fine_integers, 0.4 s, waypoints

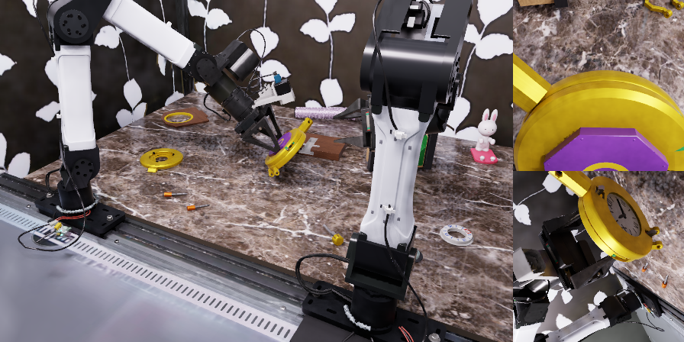R 284 -141 176, 11 93 -35, -46 -27 -85, 43. L 317 17 103, 23 -68 -70, -92 -38 6, 66. Camera -500 -400 527, 76 44 -48, 49 -87 -1
28363,-14133,17627,-18632,5274,2149,4317,31731,1744,10273,21133,-13813,8414,6618

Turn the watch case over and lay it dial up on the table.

27913,-14305,20050,-17005,8347,5514,4178,31886,1076,13114,17560,-17048,12010,5214
